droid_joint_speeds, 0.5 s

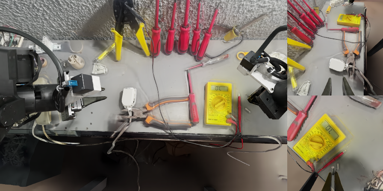R joints 6 116 92 -61 -14 -38, 398 -223 82, 7 26 -96, 72 -68 -13, 3. L joints -3 98 66 -32 49 61, 373 161 138, 25 -77 -59, -96 -27 -6, 16. Camera 276 23 609, 21 7 -98, 8 -100 -5

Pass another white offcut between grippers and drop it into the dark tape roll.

[0.17, -0.03, -0.10, 0.16, -0.29, -0.17, 1.00, -0.28, 0.08, -0.33, 1.08, 0.18, -0.64, 0.82]
